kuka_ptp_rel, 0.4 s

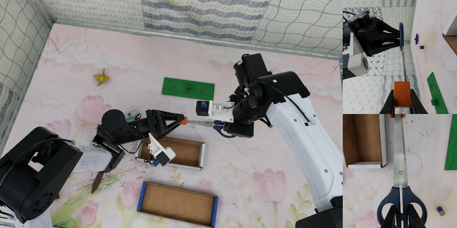R joints 21 120 109 -75 -11 -68, 382 -118 126, -1 20 -98, 100 -1 -1, 18. L joints -23 118 42 74 43 94, 379 18 122, 40 -91 -3, -1 2 -100, 21. Camera 150 12 767, 35 4 -94, 15 -99 1

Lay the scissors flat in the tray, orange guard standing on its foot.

R: PTP_REL {A1 0.09, A2 0.01, A3 0.11, A4 -0.09, A5 0.00, A6 0.09}
R: GRIP(11.4)
L: PTP_REL {A1 -0.25, A2 0.14, A3 0.21, A4 -0.06, A5 -0.25, A6 -0.01}
L: GRIP(14.9)
